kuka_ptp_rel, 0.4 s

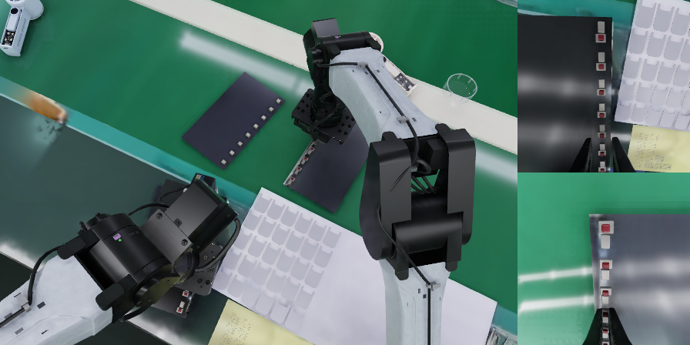R joints 13 138 114 -66 0 42, 452 -127 16, 0 0 -100, -49 -87 0, 8. L joints -42 75 52 -55 -4 -28, 196 72 99, 20 -7 -98, -24 -97 2, 21. Camera 98 -30 699, 37 2 -93, 5 -100 0

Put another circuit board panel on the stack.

R: GRIP(0.0)
L: PTP_REL {A1 0.06, A2 0.03, A3 -0.05, A4 0.08, A5 0.01, A6 0.05}
L: GRIP(21.3)
